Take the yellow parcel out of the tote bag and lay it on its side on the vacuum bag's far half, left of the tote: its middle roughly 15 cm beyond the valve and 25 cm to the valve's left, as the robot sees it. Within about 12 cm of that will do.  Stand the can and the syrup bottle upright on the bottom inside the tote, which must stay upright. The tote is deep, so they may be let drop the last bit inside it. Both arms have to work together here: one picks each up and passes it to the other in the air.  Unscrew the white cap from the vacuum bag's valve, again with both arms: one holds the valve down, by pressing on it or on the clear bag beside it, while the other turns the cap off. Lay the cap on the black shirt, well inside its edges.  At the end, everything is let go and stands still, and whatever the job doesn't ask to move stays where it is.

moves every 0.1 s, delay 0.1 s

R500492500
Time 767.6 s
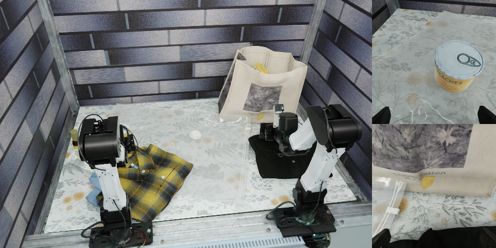C540 R592699488500539592600497502094 L426705467472547584595502531094

R500484500499499500500
R500463501497498500500
R500442503497497500500
R499430503495496500500
R501435498491496500500
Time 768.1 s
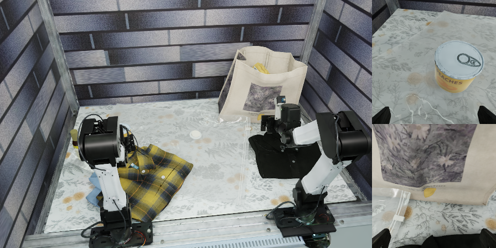C540 R592685489498538593600497503094 L426705467472547584595502531094

R501447493485496499500
R501453491483495499500
R501452490483495499500
R501448489484495499500
R499453498485495499500
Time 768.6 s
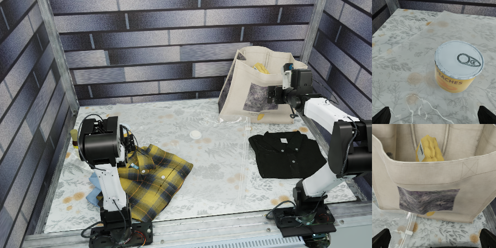C540 R592654491494543590600497508094 L426705467472547584595502531094

R498462509484495499500
R497482521484495500500
R497494527485495500500
R497497529487496500500
R497498518491497500500
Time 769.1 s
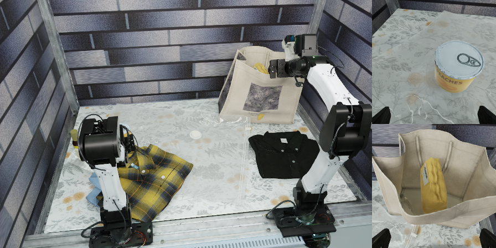C540 R591637500490554584599498513094 L426705467472547584595502531094

R498494516494497500500
R498493515495497500500
R498489520497498500500
R499493519497498500500
R500497513496498500500
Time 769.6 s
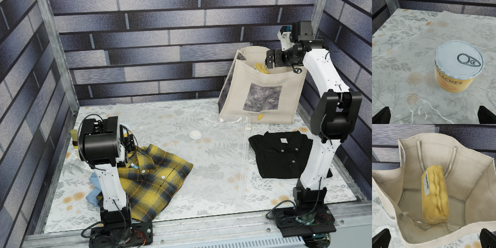C540 R590634510489559580599498515094 L426705467472547584595502531094

R500497510497498500500
R500496508
R500497507498499501500
R501497508
R501497508498499501500
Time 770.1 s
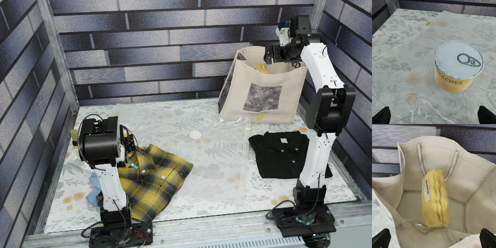C540 R589633514488561579599499516094 L426705467472547584595502531094

R501498508
R501499506
R501500503
hold
hold
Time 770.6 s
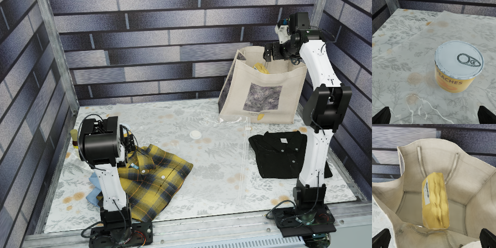C540 R589632516487562578599499517094 L426705467472547584595502531094

R501499502
R501499502
R501499502
hold
hold
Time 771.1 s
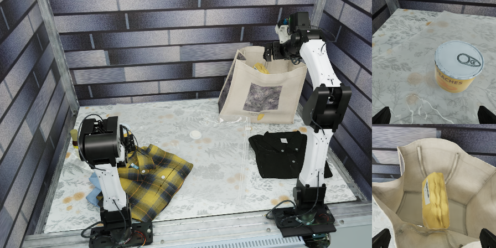C540 R589632517487562577599500517094 L426705467472547584595502531094

hold
hold
R500504507500499500500 L500500502500503500500
R499509513500497500500 L500501504500507500500
R497517524500495500500 L501501509501513500500
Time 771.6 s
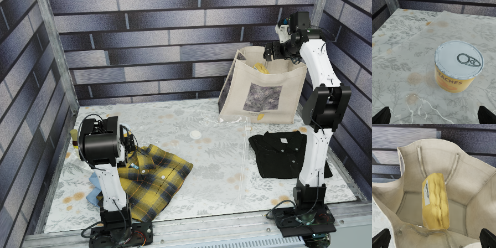C540 R589632518486562577598500518094 L426705468473547584595502530094

R495522532501494500500 L500501513502517500500
R495517530503495500500 L502496514503517500500
R494515531504494500500 L504490519506519501500
R493512533505493500500 L506487521507521501500
R494508530506494500500 L504489519506519501500
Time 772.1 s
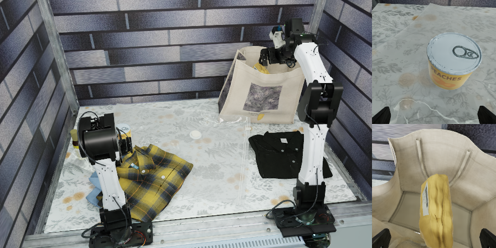C540 R587643528482564574597500523094 L425709470488550586599499515094

R493514532505494500500 L505490517506520501500
R492517533504494500500 L506490517506522501500
R493512530504494501500 L505492515505520501500
R493517528503494500500 L505496516504521501500
R493521525501494500500 L507500516504522501500
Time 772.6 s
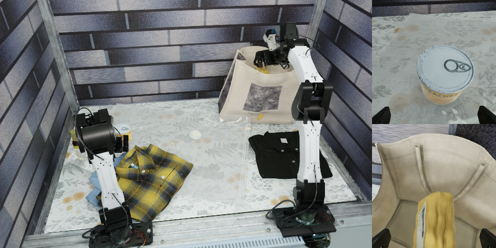C540 R585651540476563574595500530094 L425707475506546589600499494094

R495522517498496499500 L509509521504520500500
R497525508495497498500 L511515523505516499500
R499529497491498497500 L512516522505512500500
R499529493490499497500 L511511522506508501500
R499529493490499497500 L508504523507505502500
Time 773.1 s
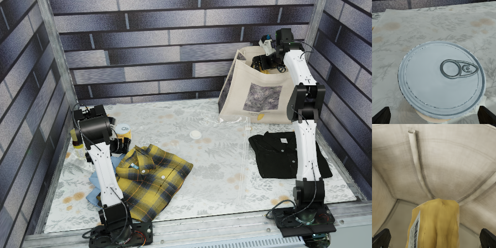C540 R584660545474566571594500534094 L427716482522546586597496477094

R500532494490500496500 L508502524507504502500
R500529495491500496500 L506502519506503502500
R500525496492501496500 L504504514504502501500
R499517497495501497460 L503505508
R499510497497501498460 L502503505
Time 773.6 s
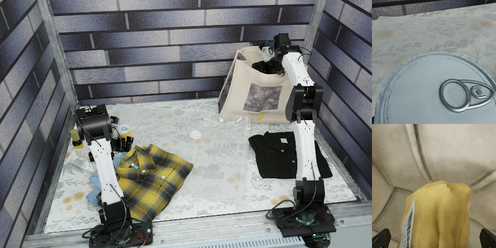C540 R584669543476573564594501535085 L428718488525541588596499473094

R499506498498500498460 L503503503
R499506497498500498460 L503503502
R499506497498500498460 L503503502
R498505497498500498460 L502503502
R498506497498500498460 L502503502
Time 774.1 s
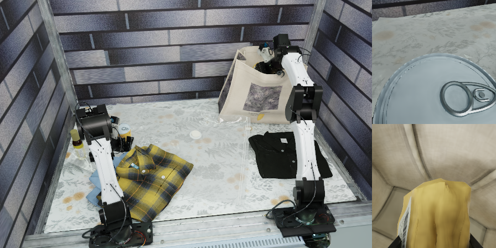C540 R585669544476573563594501534055 L428718489525541588596499473094

R498499496499501499490 L503503502
R498492495501502499490 L502503502
R498479493504503500490 L502503502
R498465491506504501490 L502503502
R498452490509505502490 L502503502
R497439490512506503490 L503503502
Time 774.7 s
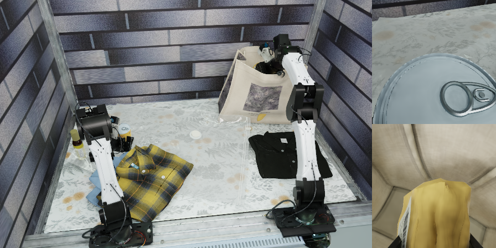C540 R585669543477573564594501533055 L428718489525541588596500473094

R497427487515506503490 L503503502
R496419487518506504490 L502502501
R495432490516505503490 L502502501
R496434491517504504490 L502502501
R497436491518504504490 L502502501
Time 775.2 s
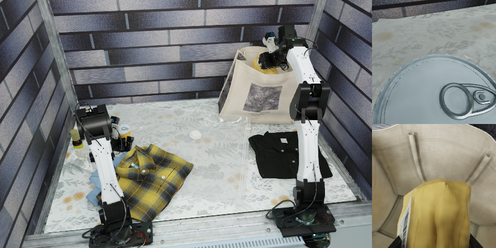C540 R586651539478565573596500528055 L429718489525540588596500473094

R498438490518504504490 L502502501
R499429487521504504490 L502502501
R501421486525505505490 L501502500
R502423485525505505490 L501502499
R504421484528505505490 L500502499
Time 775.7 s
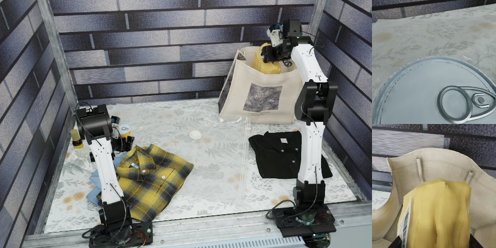C540 R586641535478556580597500526055 L429718489525540588596500473094

R504420483530504506490 L500502499
R504427484528504505490 L500502499
R504423483530503506490 L500502499
R505419481532503506490 L500502499
R505429483529503506490 L500502499
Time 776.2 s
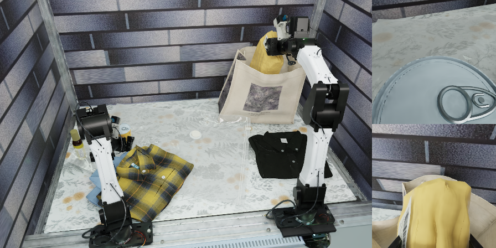C540 R587626530478538590597500524055 L429718489525540588596500473094

R504424480531502506490 L500502499
R503424479532501507490 L500502499
R503430479528500506490 L500502499
R502431479528500506490 L500502499
R501433479527499506490
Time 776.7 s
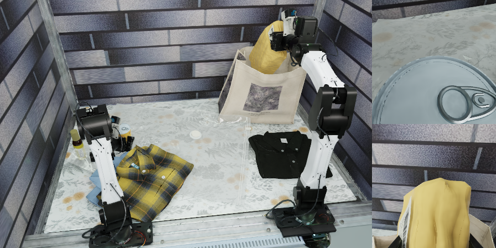C540 R589614526479517596598500522055 L429718489525540588596500473094

R500439478525499505490 L500502499
R500442478523499505490 L500502499
R500445478521500504490 L500502499
R500451479518500504490
R500453479517500504490
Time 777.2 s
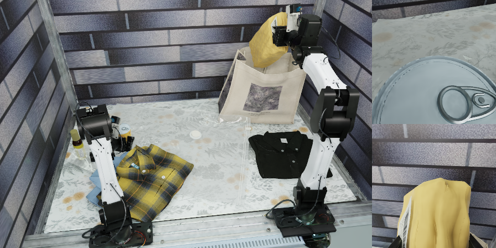C540 R589606525478502597597500522055 L429718489525540588596500473094

R501455479517500504490
R501456479517499504490
R501456478517499503490
R501455478517500503490
R500457478515500503490
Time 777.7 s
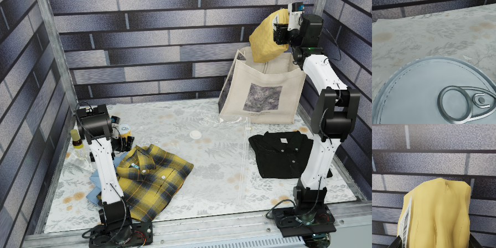C540 R589603524477495597597500523055 L429718489525540588596500473094

R500459479514500503490
R500463480513500503490
R500464480512500503490
R500465480512500502490
R500466480511500502490
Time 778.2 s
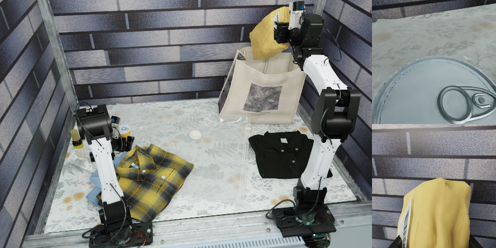C540 R589601523477492597597500523055 L429718489525540588596500473094

R500466480511500502490
R500466480511500502490
R500466480511500502490
R500466480511500502490
R500468482511500502490
R500475488509500502490
R500486495506501501490
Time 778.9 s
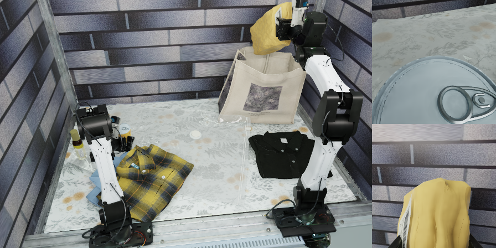C540 R589594519477486596597499523055 L429718489525540588596500473094

R500495499503501501490
R500497500
R500497500
R500496499
R500496499
R500496499
R500496500
R500496499
R500496499
R500497500
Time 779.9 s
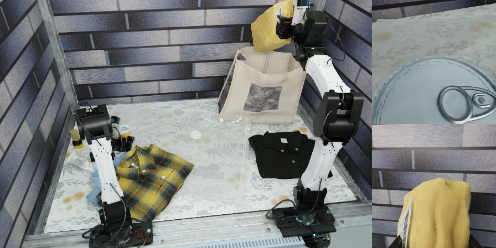C540 R589593519477484596597499523055 L429718489525540588596500473094

R500497499
R500496499
R491497499502498505490 L500501500500500500460
R482497499502496508490 L500501500500500500460
R469498499502493513490 L501501499499500499460
R457497499502490517490 L500501499499499499460
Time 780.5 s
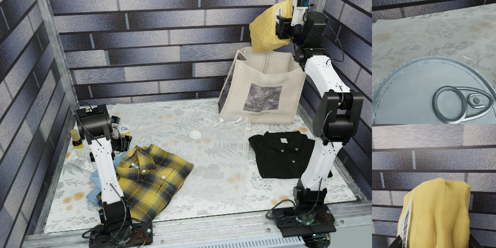C540 R587594519476483595597503525055 L429718489525540588596501472070

R462496499503491516490 L500501499499499499460
R464497500502492518490 L500501499499499499460
R465499503502492520490
R470501505501494518490
R465509507498493518490
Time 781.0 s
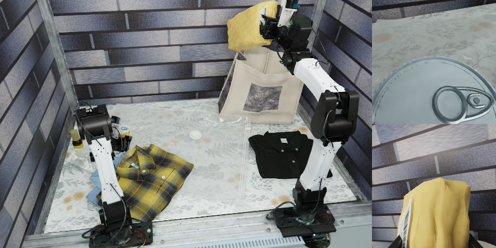C540 R571592517466476591590520539054 L429718489525540588596501472070

R465517510495493518490
R468520511494493516490
R465524511493492516490
R464525511492492517490
R466523510493493516490
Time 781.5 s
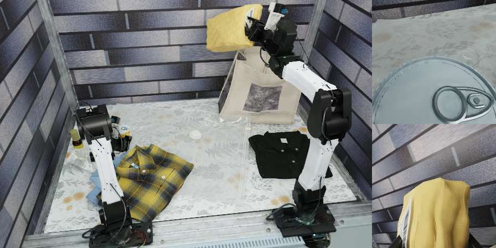C540 R557596517460474588579538547054 L429718489525540588596500472070

R464525509492493516490 L500494499
R464528509490493517490 L500488499
R467527509490494516490 L500483500
R466531509489494515490 L500471500501501501490
R465533509488494515490 L500460500502501502490
